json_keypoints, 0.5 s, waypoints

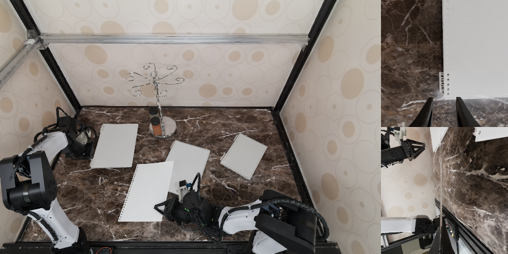R 143 47 102, 27 89 -36, -13 -34 -93, 1. L 386 385 66, 27 0 -96, 1 -100 1, 32. Camera -124 -57 886, 64 -2 -77, -1 -100 1
{"right": {"points": [110.5, -60.1, 145.7, 144.8, 50.4, 112.1, 142.0, 43.5, 92.9]}, "left": {"points": [353.7, 385.2, 181.2, 385.9, 358.8, 65.7, 385.4, 410.6, 65.4]}}

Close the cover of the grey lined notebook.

{"right": {"points": [110.4, -60.2, 145.8, 144.7, 50.2, 112.0, 142.0, 43.5, 93.4]}, "left": {"points": [351.8, 387.0, 181.8, 381.2, 360.9, 65.5, 380.2, 412.6, 65.1]}}
